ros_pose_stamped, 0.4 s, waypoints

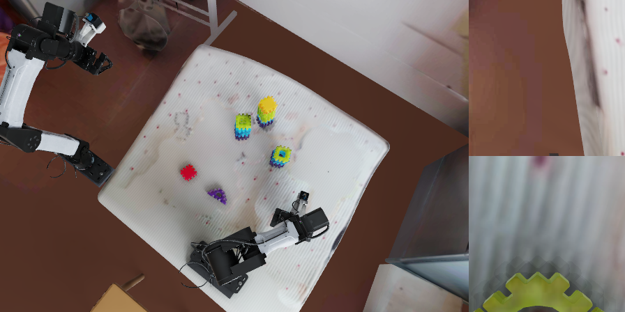R 269 -423 18, 27 7 -96, 26 -97 1, 93. L 274 352 315, 48 0 -88, 0 -100 0, 94. Camera 30 -353 1234, 25 18 -95, 60 -80 0
right_pose: {position: {x: 0.2690, y: -0.4235, z: 0.0184}, orientation: {x: -0.982, y: -0.129, z: -0.139, w: 0.016}}
right_gripper: {position: 0.0935}
left_pose: {position: {x: 0.2740, y: 0.3519, z: 0.3153}, orientation: {x: 0.968, y: -0.002, z: 0.250, w: 0.002}}
left_gripper: {position: 0.0943}

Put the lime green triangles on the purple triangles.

right_pose: {position: {x: 0.2681, y: -0.4193, z: 0.0142}, orientation: {x: -0.984, y: -0.119, z: -0.132, w: 0.026}}
right_gripper: {position: 0.0560}
left_pose: {position: {x: 0.2741, y: 0.3517, z: 0.3154}, orientation: {x: 0.968, y: -0.002, z: 0.250, w: 0.002}}
left_gripper: {position: 0.0946}
